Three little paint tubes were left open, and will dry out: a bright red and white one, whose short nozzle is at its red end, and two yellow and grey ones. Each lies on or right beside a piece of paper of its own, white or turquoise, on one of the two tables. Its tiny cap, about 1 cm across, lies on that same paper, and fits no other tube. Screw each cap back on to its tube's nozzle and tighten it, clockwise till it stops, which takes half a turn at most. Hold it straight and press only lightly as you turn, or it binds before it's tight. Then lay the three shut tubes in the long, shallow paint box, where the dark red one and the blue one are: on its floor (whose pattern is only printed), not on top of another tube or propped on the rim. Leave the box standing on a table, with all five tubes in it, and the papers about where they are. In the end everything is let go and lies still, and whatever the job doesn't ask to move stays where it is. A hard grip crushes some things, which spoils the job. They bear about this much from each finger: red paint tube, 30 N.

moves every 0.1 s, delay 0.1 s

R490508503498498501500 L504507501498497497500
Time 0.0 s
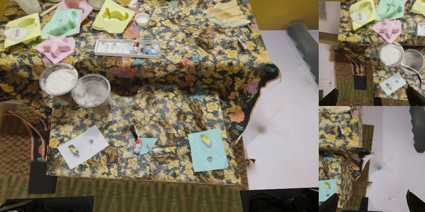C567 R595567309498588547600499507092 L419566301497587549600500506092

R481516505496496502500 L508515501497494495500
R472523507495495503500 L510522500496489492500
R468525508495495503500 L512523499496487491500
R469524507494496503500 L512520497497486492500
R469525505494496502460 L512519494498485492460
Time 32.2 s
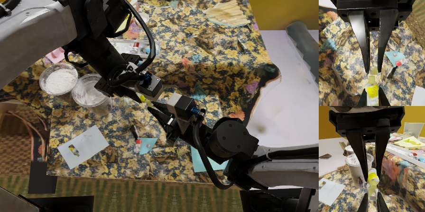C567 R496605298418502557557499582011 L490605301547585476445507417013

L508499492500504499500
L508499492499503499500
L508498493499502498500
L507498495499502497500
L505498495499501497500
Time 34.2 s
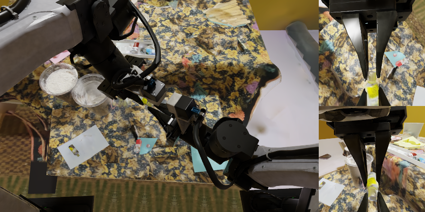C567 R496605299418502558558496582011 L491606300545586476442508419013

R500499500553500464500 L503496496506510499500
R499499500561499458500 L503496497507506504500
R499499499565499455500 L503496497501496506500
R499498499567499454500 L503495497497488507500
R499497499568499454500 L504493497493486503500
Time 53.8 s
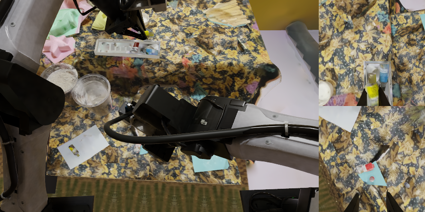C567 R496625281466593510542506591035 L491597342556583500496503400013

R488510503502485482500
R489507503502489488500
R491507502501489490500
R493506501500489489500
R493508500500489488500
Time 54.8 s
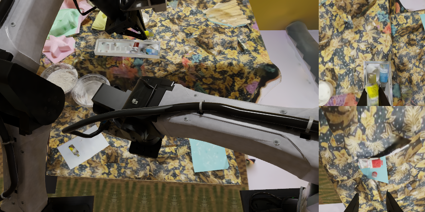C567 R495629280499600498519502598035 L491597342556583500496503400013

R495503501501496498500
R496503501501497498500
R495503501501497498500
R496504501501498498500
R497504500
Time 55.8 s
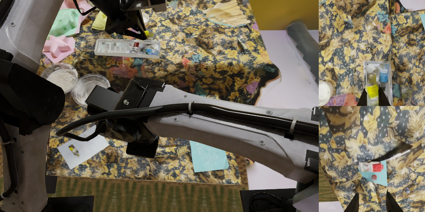C567 R494629280500600500515500599035 L491597342556583500496503400013

hold
R502516500 L502510500498499502500
R504530501 L503519501495498503500
R508533500 L503522500494498503500
R513526497498500495500 L502520501495498503500
R510514499499500497500 L501513500498499502500
R507508500 L501508499
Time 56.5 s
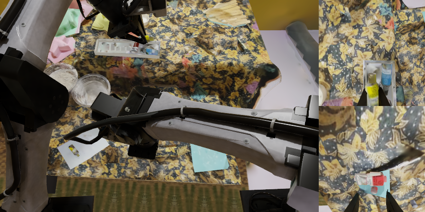C567 R494636280501600500515500599035 L491602343554584498497499400013

R507507500 L501508497
R507506500 L501501496
R507505500 L501498496
R506503500 L500498497500499501514
R503501500 L500498497500499501509
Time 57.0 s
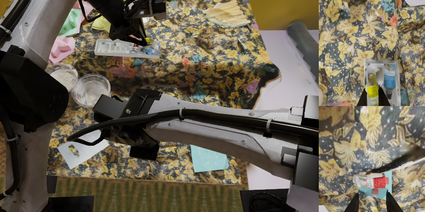C567 R496638280502600499514501599035 L491604343554584497497498400018

R501498501 L500498497
R500497501 L499499497
R500497501 L499499496
R500497501 L499499497
R500497501 L500499498
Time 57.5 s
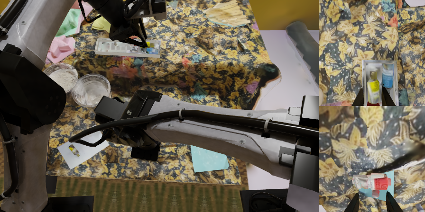C567 R496639279502600499514501599035 L491604343554584497498498400022

R500497501 L500499498
R500497501
R500497501 L500488498502500499500
R500497501 L500477497505500498500
R499497500 L497469496505497499500
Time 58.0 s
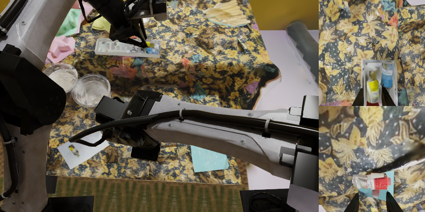C567 R496639280502600499514501599035 L491604343552585498499498400022

R499497500 L495463494504494499500
R499497500 L491467493502488501513
R499498500 L489472494500483502513
L486478492498479504506
L486484492497476504500
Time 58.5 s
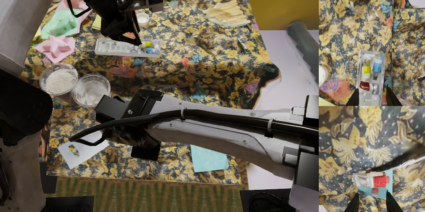C567 R496638280502600499514500599035 L486594339548588505514498401034

L485489491496475504500
L484491490496474504500
L483491489497474504500
L482491489498474504500
L482492488499474503500
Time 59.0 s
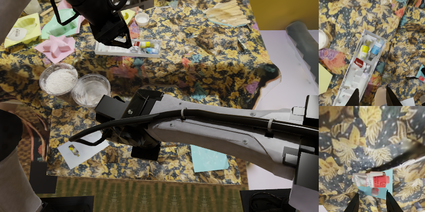C567 R496638280502600499514500599035 L480592333536592513544495411034

L482493489499473503500
L481495488500473502500
L481496488500473502500
L480497487501473501500
L480497487502473501500
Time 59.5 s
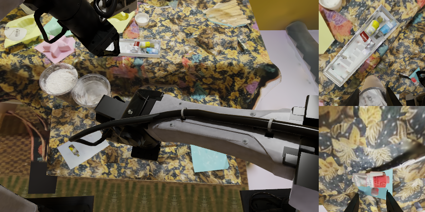C567 R496638280502600499514500599035 L472592326525594522571498430034

L479499486502472501500
L479500486502472500500
L479502487503472500500
L478503487504473500500
L478504486505473500500
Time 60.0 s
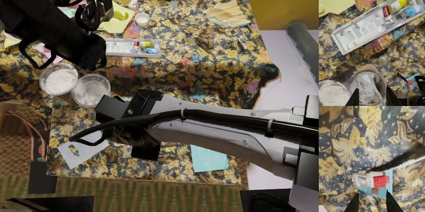C567 R496638280502600499514500599035 L464593318514594530591500458034

L477504486505472499500
L479505487505474499500
L481504490505477498500
L485504492505480499500
L491502497504487499500
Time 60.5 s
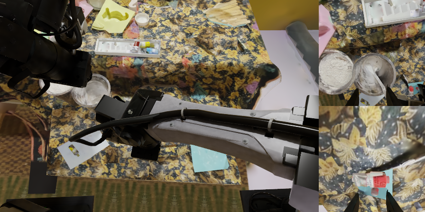C567 R496638280502600499514500599035 L456596310503593537599502487034

L493501499504489499500
L493502500504491499500
L493502499503491499500
L494501499503492499500
L494501499503492499500
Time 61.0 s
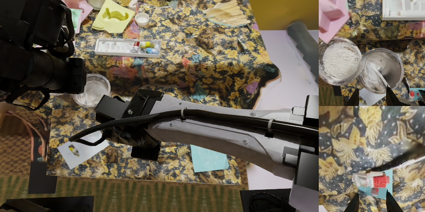C567 R496638280502600499514500599035 L453598308499592540600502500034

L494501499504492499500
L495501500504493499500
L497500502503496499500
L499499503
L500498504
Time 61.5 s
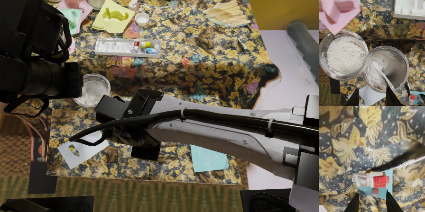C567 R496638280502600499514500599035 L451599306496591541600501507034

L500498504
L500498504
L500498504
L500499503
L500499502
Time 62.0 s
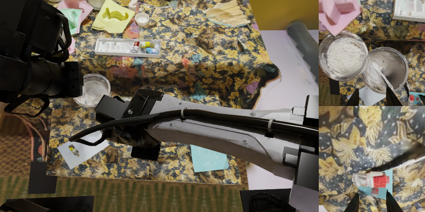C567 R496638280502600499514500599035 L452598307497590543600500507034

hold
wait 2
R499501502500500500495
R498503503500500500495
R498503503500500500492
R498503503500500500492
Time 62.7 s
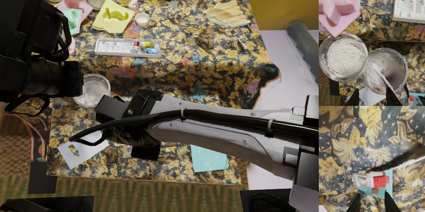C567 R496638280502600499514500599028 L452598307497590543600500507034

R498503503500500500492
R498503503500500500495
R498503502
R499504501
R500505500
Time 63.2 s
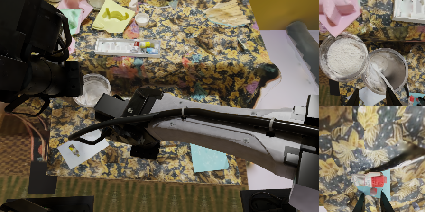C567 R495638280500600500515500599020 L452598307497590543600500507034

R501505500
R501505500499500498495
R501504500499500499495
R501502499500500499493
R502501499500500499494
R501501499500500499495
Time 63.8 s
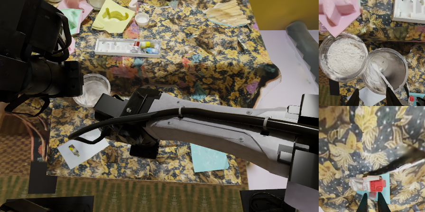C567 R495639281501600500515500599011 L452598307497590543600500507034

R501501499500500499495
R501501499500500499495
R501501499500500499495
R501501499500500499506
hold
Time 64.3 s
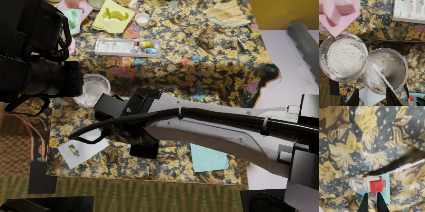C567 R495639281501600500515500599011 L452598307497590543600500507034

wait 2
R498491502501500502500
R496482502502500505500
R494476504503501508500
R493470505504502510500
R493466508507503516500
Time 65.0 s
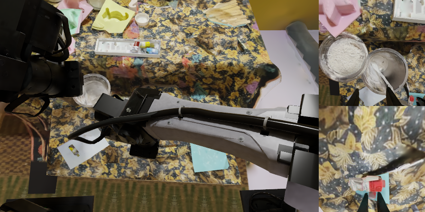C567 R495638281500600500515500599011 L452598307497590543600500507034

R492465510510505522500
R500468508510506523500
R507474504509507521500
R510478501508508520500
R511479500507508520500
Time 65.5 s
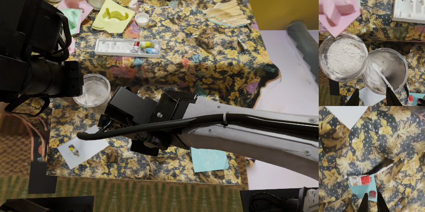C567 R490630285470594516521490597011 L452598307497590543600500507034

R512480500507508521500
R512481500507508521500
R513483500507507521500
R513485501507507521500
R513486503506508521500 L508502492503501499500
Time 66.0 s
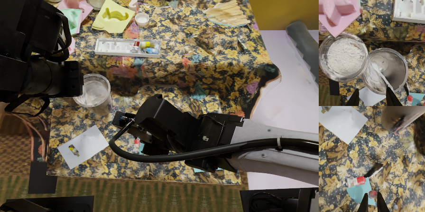C567 R491625286445578530531486594011 L452598307497590543600500507034

R512487504506508520500 L516503483506502498500
R511486505505508519500 L519509469505502496500
R511487506504507517500 L518512463503501493500
R511487506503507515500 L515514465501500493500
R510485507503506515500 L518520468498500494500
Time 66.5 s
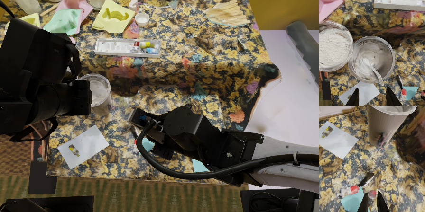C567 R492622290430558542542487590011 L459600297505587550600495500034

R509483509504506516500 L520525470495500496500
R510483509503506515500 L519528473494500497500
R511484510503506515500 L520529476495500499500
R511483511503506515500 L522531479496501501500
R511485511503506514500 L521531481495500502500
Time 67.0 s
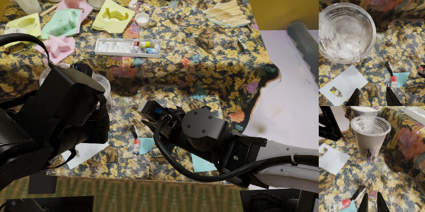C567 R492614295423538551551490585011 L470609287511588546599491494034

R512488511503505513500 L520535484497500505500
R513490512503505512500 L521537485500500506500
R514494512502505511500 L519535486501500507500
R515492511502505511500 L516534486504500507500
R515492509502504511500 L514530486506500506500
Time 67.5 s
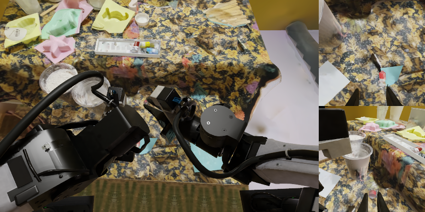C567 R494607302421519558558493581011 L481619282511588546599494488034

R515492507501504510500 L510528486507500505500
R513495505500503508500 L506524489506499505500
R514495502500502507500 L499517494504498504500
R515495501501502507500 L494511498502497504500
R515496499501501506500 L493508499501497503500
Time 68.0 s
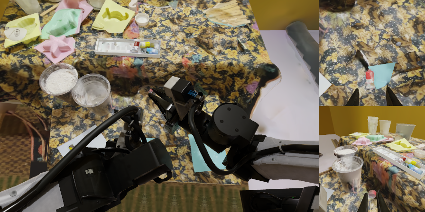C567 R498600306423503563563496578011 L487626278510584553599498484034

R513498498500501505500 L494508498500498503500
R512499497500500504500 L494508497500498503500
R511498497500500504500 L494508497499499503500
R511498498500500504500 L495507498
R510498497500500504500 L497504499
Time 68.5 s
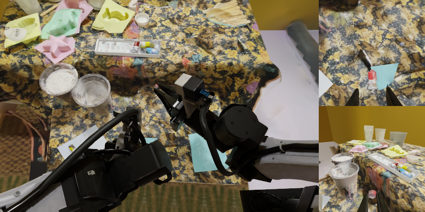C567 R500597307424497565565498576011 L486627278508584553599500485034

R509500496499500503500 L498503499
R507503495 L499501499
R506503496
R506503496
R506503496
R506503496
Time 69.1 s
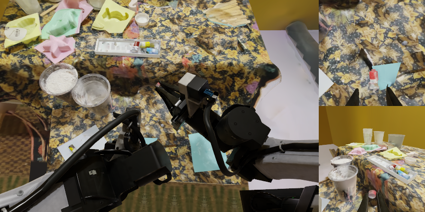C567 R501597307424495565565499576011 L486628278507584553599500486034

R505501497
R503499498
R501497498
R501496498
R500496498
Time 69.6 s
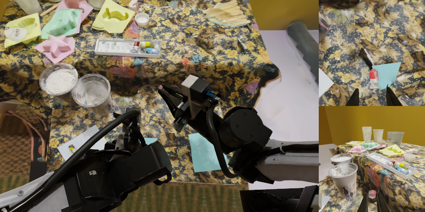C567 R502599307425496566566500575011 L485628278507585553599501486034

R500496499
R500495499
R500495499
R500496499
hold
hold
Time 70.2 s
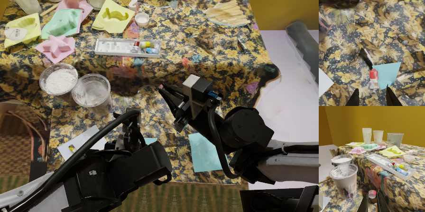C567 R503597307425495566566500575011 L485628278507585553599501486034

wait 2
L501507502500498500500
L501513503
L502516504500496500500
L499514503500496500500
L499511503501496499500
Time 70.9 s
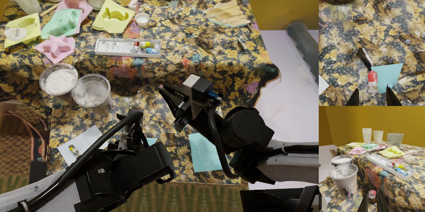C567 R503597307425495566566500575011 L486633278505585552599502487034

L499509503501496499500
L499509504501496499500
L500509504501497499500
L499509503501497499500
L498506503
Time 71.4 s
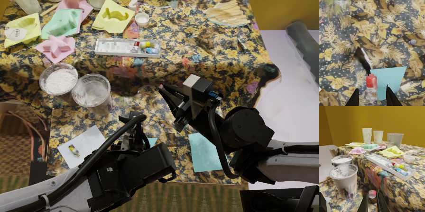C567 R503597307425495566566500575011 L487636279505585553599501490034

L498504502
L499501503
L499501503
L499501502
L499501502
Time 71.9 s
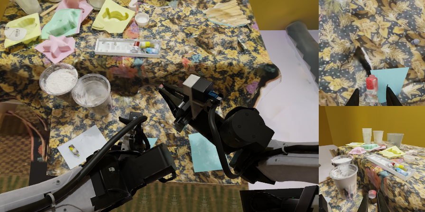C567 R503597307425495566566500575011 L487637279504585553600501491034

L498501502
L498500501
L499500501
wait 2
L500501501500499500495
L499502501500498500495
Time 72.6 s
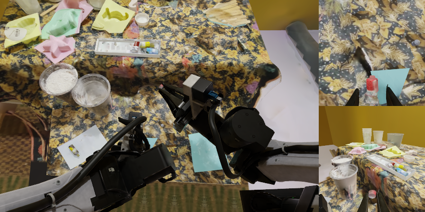C567 R503597307425495566566500575011 L487637279504584553600501491032

L499505501500498500492
L499506501500498500492
L499506501500499501492
L499504500500499501495
L499502500500499500492
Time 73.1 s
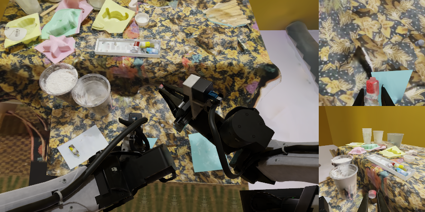C567 R503597307425495566566500575011 L486639279503584554600501493019

L499501500500500500492
L499501500500500500494
hold
hold
hold
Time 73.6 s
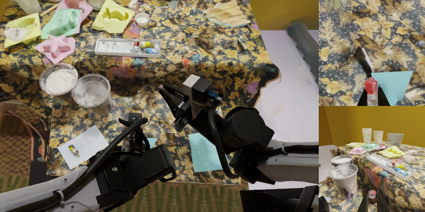C567 R503597307425495566566500575011 L486639280503584554600501493012

L499501500499500500495
L499501500499500500506
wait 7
L503491500501501497500
L507482501503501493500
L501475498500501493500
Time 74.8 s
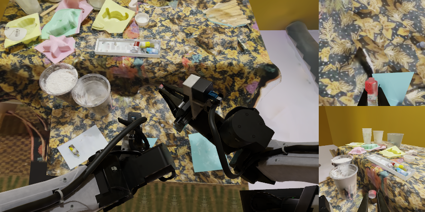C567 R503597307425495566566500575011 L486639280504584554600499494012

L496469496496502495500
L485472493491505492500
L481473492489508487500
L489480493492508488500
L499481497490514490500
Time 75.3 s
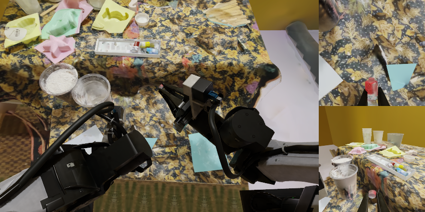C567 R503597307425495566566500575011 L478630278511588546599491495012

L508479504488517490500
L516468514490520488500
L531455525493522485500
L533457525496522487500
L530463526494521489500
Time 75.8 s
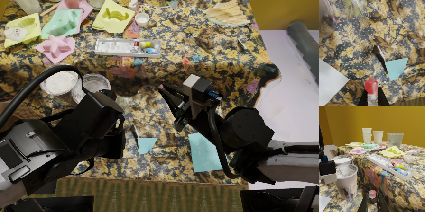C567 R503597307425495566566500575011 L477622284526593527596478483012

L527464528493521490500
L527465531495519490500
L526465534494519488500
L524466536491519487500
L521472529495515488500
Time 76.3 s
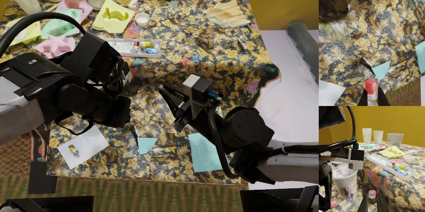C567 R503597307425495566566500575011 L481614294535594504590467472012

L520474524494515487500
L517472519490514487500
L520471519490514485500
L524471513491515484500
L522475507505529483500
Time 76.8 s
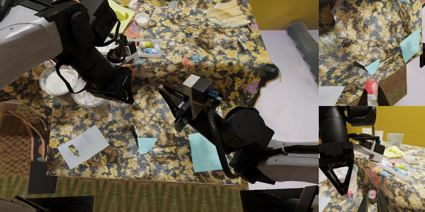C567 R503597307425495566566500575011 L484609300543589482583454469012

L518481508520541481500
L513485506530550480500
L510487505533554480500
R496506492499497499500 L509488505534555481500
R493511486498495498500 L508488505533553482500
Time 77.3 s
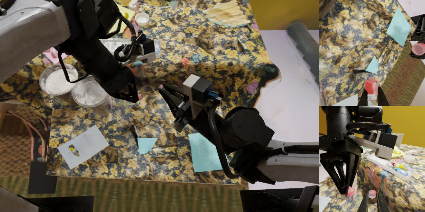C567 R503597306425495565566500576011 L486606301548585476542454422012

R493512486498495497500 L508488505527542485500
R491514486498495497500 L508488505522534487500
R490515488498496497500 L508488505518527489500
R490517488498496496500 L508488505516522490500
R490518491497497496500 L507488505513518491500
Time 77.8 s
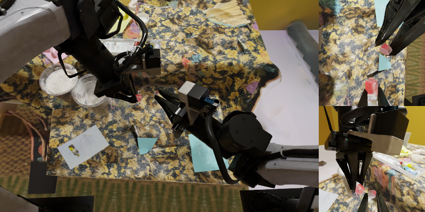C567 R499599302421497561561500579011 L486607301547585476499473404012

R492518493497497496500 L507488504511515492500
R492518493498497496500 L507488504510514492500
R491518494498497496500 L508488504510513493500
R491517493498497496500 L508488504510513493500
R492513495498498497500 L508488504508510493500
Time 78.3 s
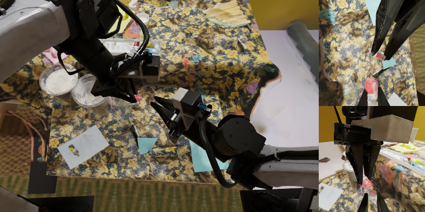C567 R497602299419500559559500581011 L486607302547585476482482403012

R494510497 L508488504516523490500
R495510498 L508488504524536487500
R496509499 L508488504521531488500
R496509499 L507488503514521491500
R496509499 L507489503508511493500
